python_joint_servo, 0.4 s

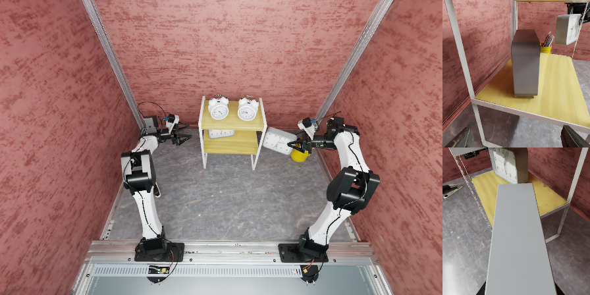R joints -18 108 104 -73 -65 -69, 415 -275 262, 36 83 -43, 89 -44 -11, 42. L joints 11 125 96 -4 83 32, 517 224 213, 26 -96 -7, -96 -27 2, 75. Camera -138 66 881, 64 -2 -77, 0 -100 2
right.servo_j([-0.314, 1.884, 1.823, -1.270, -1.128, -1.199])
right.gripper.move(0.042)
left.servo_j([0.189, 2.178, 1.684, -0.073, 1.454, 0.551])
left.gripper.move(0.075)

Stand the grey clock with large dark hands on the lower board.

right.servo_j([-0.243, 1.926, 1.881, -1.256, -1.199, -1.169])
right.gripper.move(0.000)
left.gripper.move(0.076)
